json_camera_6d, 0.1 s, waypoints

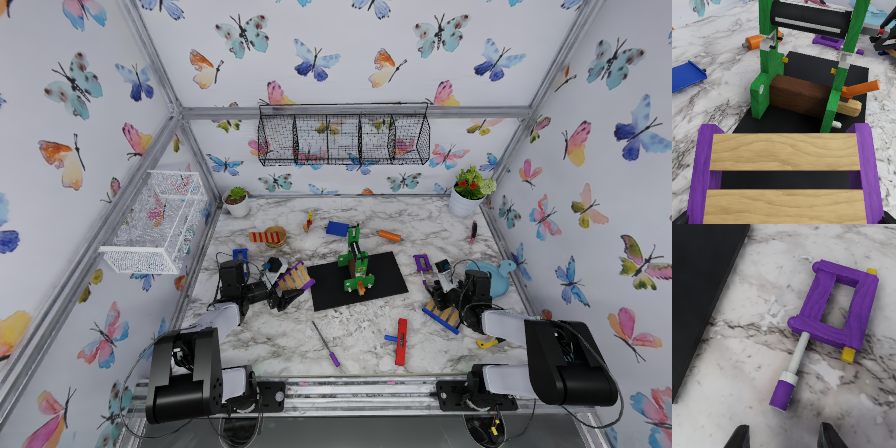R 317 203 925, -34 -14 93, 90 -33 28, 35. L -126 171 842, 83 -15 54, 51 62 -60, 83. Camera 881, 0 -63 -78
{"right": {"position": [0.317, 0.203, 0.925], "rotation": [-0.265, -0.934, -0.239, 0.902, -0.328, 0.281], "gripper": 0.035}, "left": {"position": [-0.126, 0.171, 0.842], "rotation": [0.240, -0.772, -0.589, 0.508, 0.617, -0.601], "gripper": 0.083}}

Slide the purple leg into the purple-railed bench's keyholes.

{"right": {"position": [0.306, 0.199, 0.955], "rotation": [-0.277, -0.925, -0.259, 0.901, -0.343, 0.265], "gripper": 0.036}, "left": {"position": [-0.126, 0.172, 0.843], "rotation": [0.234, -0.770, -0.594, 0.501, 0.619, -0.605], "gripper": 0.042}}
